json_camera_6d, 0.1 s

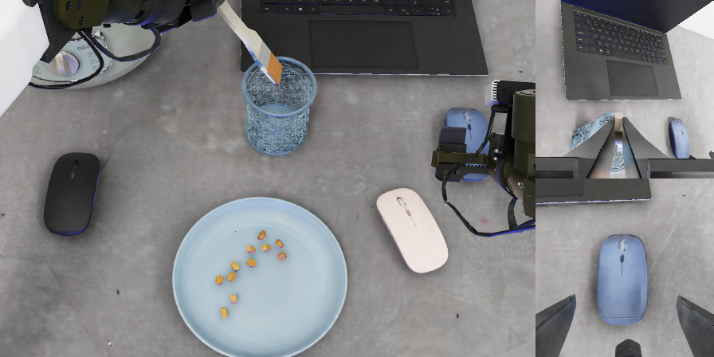R 264 -34 793, 1 -22 98, 100 7 0, 80. L -55 -186 687, 48 -18 86, 85 -14 -51, 4. Camera 727, 3 -51 -86
{"right": {"position": [0.264, -0.034, 0.793], "rotation": [0.065, -0.973, -0.220, 0.998, 0.067, 0.001], "gripper": 0.080}, "left": {"position": [-0.055, -0.186, 0.687], "rotation": [-0.210, -0.974, -0.090, 0.849, -0.136, -0.511], "gripper": 0.004}}

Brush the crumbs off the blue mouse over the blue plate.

{"right": {"position": [0.264, -0.038, 0.784], "rotation": [0.066, -0.972, -0.225, 0.998, 0.068, 0.002], "gripper": 0.080}, "left": {"position": [-0.056, -0.186, 0.687], "rotation": [-0.210, -0.974, -0.090, 0.850, -0.136, -0.509], "gripper": 0.000}}
